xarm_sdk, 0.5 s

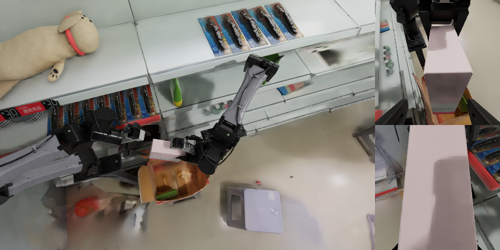R -58 -69 128, 29 73 -62, 93 -36 2, 47. L -1 50 162, -29 -79 -54, -94 35 -1, 76. Camera -233 -52 816, 37 -10 -92, -27 -96 0
right.set_servo_cartesian([-57.9, -69.2, 127.5, 178.0, -51.9, 70.6])
right.set_gripper_position(438)
left.set_servo_cartesian([-1.4, 50.1, 162.5, -179.0, -57.3, -111.6])
left.set_gripper_position(700)

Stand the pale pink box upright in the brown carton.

right.set_servo_cartesian([-84.6, -44.2, 40.8, 179.6, -47.0, 78.1])
right.set_gripper_position(26)
left.set_servo_cartesian([-2.4, 75.3, 188.2, -177.2, -43.3, -124.5])
